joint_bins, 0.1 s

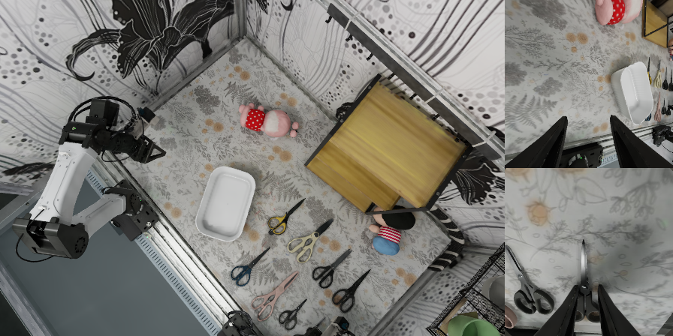R joints -38 85 38 -43 -3 -36, 169 -425 14, 4 5 -100, -3 -100 -5, 29. L joints 40 63 51 -69 33 23, 198 354 163, 45 -32 -83, 14 -90 42, 59. Camera 272 -18 997, 13 14 -98, 74 -68 0

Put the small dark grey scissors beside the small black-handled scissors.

128 127 129 126 128 128 84 128 128 128 128 128 128 169
